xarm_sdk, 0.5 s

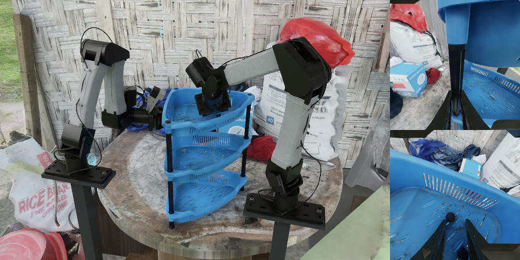R 270 -47 350, 75 14 -65, 36 -90 23, 37. L 304 95 276, 23 -97 -6, -97 -23 0, 17. Camera -818 -287 879, 85 23 -48, 27 -96 0
right.set_servo_cartesian([270.4, -47.0, 349.6, 161.0, -46.4, 36.0])
right.set_gripper_position(338)
left.set_servo_cartesian([304.5, 95.2, 275.7, 176.1, -86.4, -72.8])
left.set_gripper_position(158)

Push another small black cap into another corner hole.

right.set_servo_cartesian([280.8, -30.6, 355.9, 180.4, -15.7, 21.3])
right.set_gripper_position(351)
left.set_servo_cartesian([304.0, 96.1, 273.1, 165.6, -85.7, -61.6])
left.set_gripper_position(0)
